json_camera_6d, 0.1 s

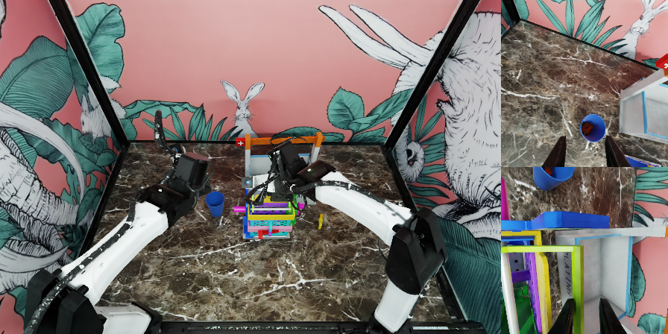R 64 54 866, -28 11 95, 1 -99 11, 24. L -163 35 807, -9 -19 98, 95 -32 2, 35. Camera 887, 1 -64 -76
{"right": {"position": [0.064, 0.054, 0.866], "rotation": [-0.959, -0.044, -0.281, 0.012, -0.993, 0.114], "gripper": 0.024}, "left": {"position": [-0.163, 0.035, 0.807], "rotation": [-0.312, -0.926, -0.213, 0.946, -0.323, 0.020], "gripper": 0.035}}

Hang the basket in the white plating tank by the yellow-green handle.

{"right": {"position": [0.065, 0.061, 0.875], "rotation": [-0.962, -0.033, -0.271, -0.004, -0.991, 0.133], "gripper": 0.023}, "left": {"position": [-0.163, 0.035, 0.807], "rotation": [-0.311, -0.927, -0.211, 0.946, -0.323, 0.022], "gripper": 0.036}}
